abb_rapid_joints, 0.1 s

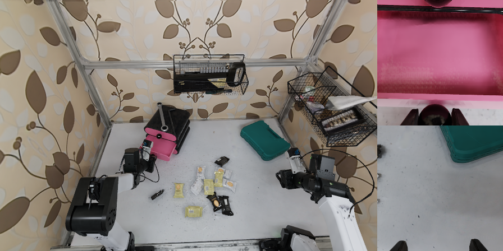R joints -19 47 42 -48 -15 -19, 235 -339 180, 64 5 -76, 8 -100 0, 55. L joints -2 91 35 21 16 11, 402 244 94, 77 -31 -55, -37 -93 0, 29. Camera -127 76 870, 69 -2 -72, -4 -100 0
T_ROB_R: MoveAbsJ [-18.8,46.5,42.2,-47.7,-14.7,-18.6], vmax, fine, tool0;
T_ROB_R: g_MoveTo 54.7;
T_ROB_L: MoveAbsJ [-1.8,91.3,34.8,21.2,16.3,10.8], vmax, fine, tool0;
T_ROB_L: g_MoveTo 28.8;

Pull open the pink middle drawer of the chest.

T_ROB_R: g_MoveTo 55.4;
T_ROB_L: MoveAbsJ [3.1,79.0,24.2,17.6,21.4,14.9], vmax, fine, tool0;
T_ROB_L: g_MoveTo 27.0;
